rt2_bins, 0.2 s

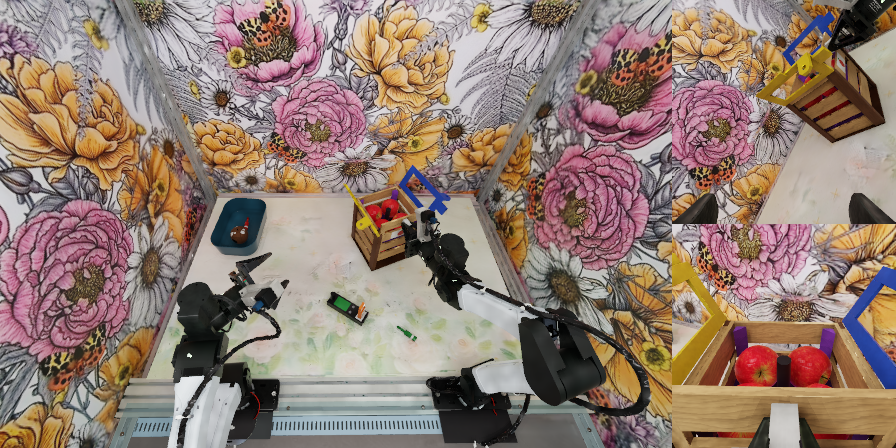R 404 -157 226, 92 39 -10, 39 -92 0, 14. L 209 198 295, 73 -69 -4, -48 -46 -75, 77. Camera -138 63 879, 64 -1 -77, 0 -100 1

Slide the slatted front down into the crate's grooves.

0 127 128 119 128 129 128 225 128 128 128 128 128 128 42
